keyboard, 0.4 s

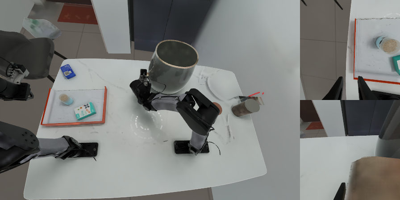R 11 660 402, -6 44 90, 100 7 4, 16. L -503 559 224, -13 98 15, 99 12 8, 26. Camera 732, 9 92 38, 100 -10 0

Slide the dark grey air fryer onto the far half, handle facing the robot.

R> a18 r2 s5 x6 L> x1
